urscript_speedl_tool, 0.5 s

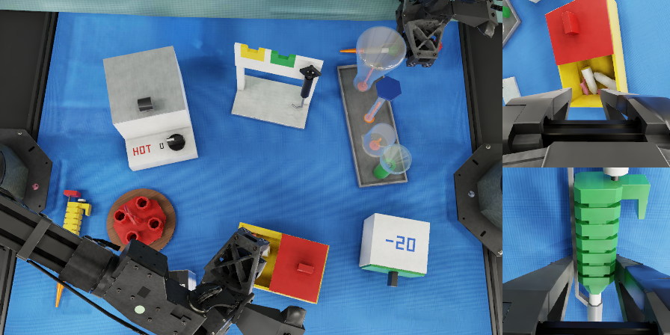R 306 805 476, -9 100 -1, 0 -1 -100, 25. L 4 710 44, 34 89 31, -40 43 -81, 32. Camera 819, 1 96 27, 100 -1 0

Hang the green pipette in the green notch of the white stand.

speedl(in_tool([0.004, 0.013, -0.130, 0.20, -0.10, 0.07]), a=5) # right
rq_move(254) # right
speedl(in_tool([-0.075, 0.000, -0.099, 0.11, 0.13, 0.58]), a=5) # left
rq_move(89) # left
